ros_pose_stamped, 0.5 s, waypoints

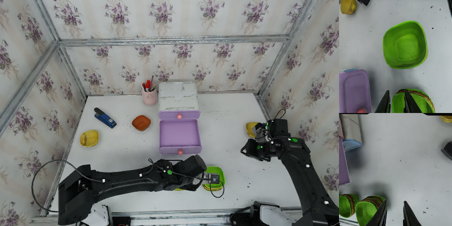R 246 -291 152, 40 25 -88, -18 -92 -35, 26. L 162 -67 130, 37 -49 -79, -88 8 -47, 22. Camera -129 51 877, 64 -2 -77, -3 -100 0
right_pose: {position: {x: 0.2459, y: -0.2907, z: 0.1515}, orientation: {x: -0.961, y: 0.123, z: -0.190, w: 0.156}}
right_gripper: {position: 0.0265}
left_pose: {position: {x: 0.1617, y: -0.0670, z: 0.1299}, orientation: {x: 0.593, y: -0.736, z: 0.325, w: 0.010}}
left_gripper: {position: 0.0221}

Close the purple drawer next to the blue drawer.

right_gripper: {position: 0.0270}
left_pose: {position: {x: 0.2345, y: 0.0019, z: 0.1405}, orientation: {x: 0.629, y: -0.663, z: 0.396, w: -0.087}}
left_gripper: {position: 0.0164}
